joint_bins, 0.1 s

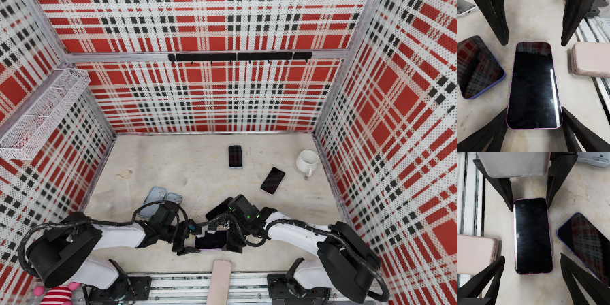R joints 45 76 35 -22 -21 -38, 156 -59 50, 3 54 -84, 100 -4 1, 83. L joints -39 86 21 11 36 40, 156 49 13, -1 -76 -65, -100 1 0, 75. Camera -119 -69 881, 64 -1 -77, -1 -100 0

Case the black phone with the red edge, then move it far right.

133 133 133 127 131 156 152 128 128 128 128 128 128 185
